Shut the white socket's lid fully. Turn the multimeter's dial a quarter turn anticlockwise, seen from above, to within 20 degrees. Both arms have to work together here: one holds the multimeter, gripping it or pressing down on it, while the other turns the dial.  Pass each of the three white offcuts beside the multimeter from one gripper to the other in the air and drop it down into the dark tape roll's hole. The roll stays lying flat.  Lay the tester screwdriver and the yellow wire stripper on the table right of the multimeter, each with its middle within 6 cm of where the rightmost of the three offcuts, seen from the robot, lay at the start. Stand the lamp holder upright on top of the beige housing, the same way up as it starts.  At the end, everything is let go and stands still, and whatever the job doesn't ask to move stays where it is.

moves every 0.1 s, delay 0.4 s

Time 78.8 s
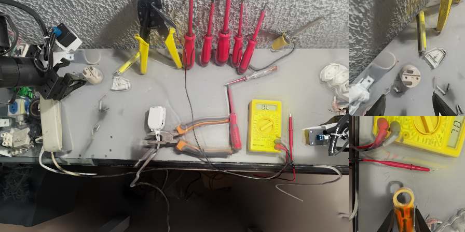C577 R578642273475595516491481598026 L433633308539585534567499426062

R500517498495500501500 L507525504
R500513500496500500500 L503517502
R500510500497500500500 L501511499498498501500
R500509501497500500514 L498506499
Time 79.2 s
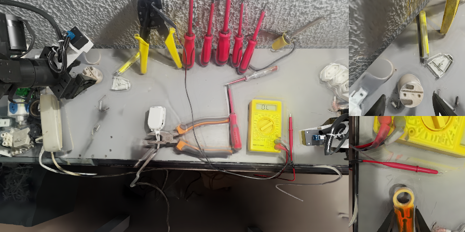C577 R578646272474596511491486599026 L437640310540585535566500425062

R500509501 L498504499
R500508501498500500496 L498503499
R500508501498500500492 L498503499
R500506502499500500495 L499503499
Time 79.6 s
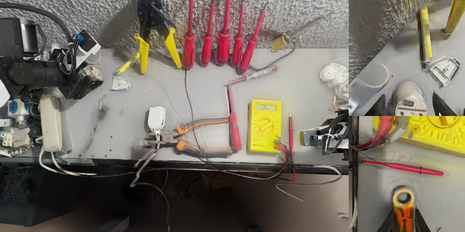C577 R577648272474596510491488599029 L439645311540585535566499425062

R501503502 L499502499
R501502502
R501502502
R500502501 L500501500499500500495
